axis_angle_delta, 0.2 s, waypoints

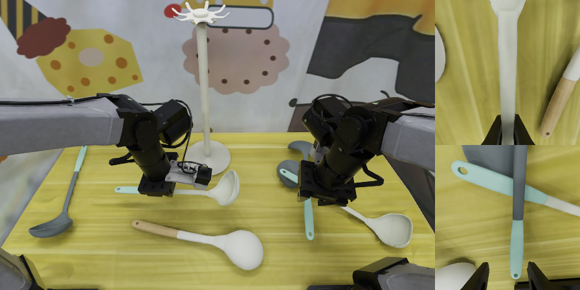R 189 -238 98, 6 5 -100, -24 -97 -7, 44. L 229 88 70, 3 -11 -99, -99 11 -4, 13. Camera -55 -26 552, 67 -1 -75, -1 -100 0

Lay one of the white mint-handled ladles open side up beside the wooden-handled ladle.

right position: -0.7 -0.7 0.3; rotation: -0.75 0.64 0.15 3.3; gripper: 4.4
left position: -0.4 1.1 -2.3; rotation: 0.90 0.08 -0.43 8.1; gripper: 0.0
